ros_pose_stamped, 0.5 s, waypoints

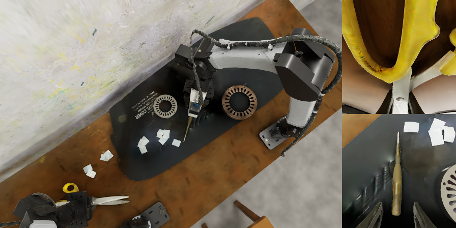R 244 -66 21, -40 46 -79, 75 66 1, 44. L 154 403 14, -9 -18 -98, 89 -46 1, 21. Camera 153 88 764, 15 -10 -98, -54 -84 0
right_pose: {position: {x: 0.2436, y: -0.0661, z: 0.0208}, orientation: {x: -0.387, y: -0.863, z: -0.136, w: 0.295}}
right_gripper: {position: 0.0442}
left_pose: {position: {x: 0.1538, y: 0.4034, z: 0.0138}, orientation: {x: 0.851, y: 0.515, z: -0.087, w: 0.056}}
left_gripper: {position: 0.0212}

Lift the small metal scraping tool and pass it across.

right_pose: {position: {x: 0.2415, y: -0.0648, z: 0.0128}, orientation: {x: -0.390, y: -0.862, z: -0.127, w: 0.299}}
right_gripper: {position: 0.0000}
left_pose: {position: {x: 0.1573, y: 0.3977, z: 0.0477}, orientation: {x: 0.845, y: 0.523, z: -0.096, w: 0.057}}
left_gripper: {position: 0.0444}
